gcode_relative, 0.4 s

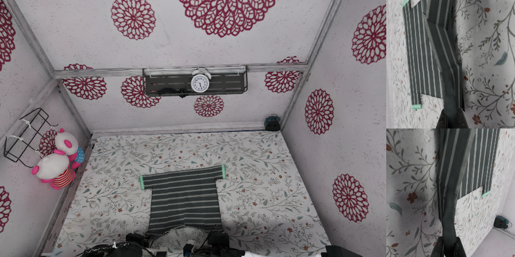R 150 -115 103, 72 2 -69, 69 0 72, 11. L 148 117 103, 62 -43 -66, -72 2 -69, 11. Camera -61 -44 887, 69 -1 -72, -3 -100 -2

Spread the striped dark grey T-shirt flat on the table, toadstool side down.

T1 G91 G1 X-14.2 Y-0.8 Z-18.1 A-0.1 B1.2 C0.1 S0.0
T2 G91 G1 X-12.5 Y0.6 Z-17.7 A0.0 B2.9 C0.0 S0.0
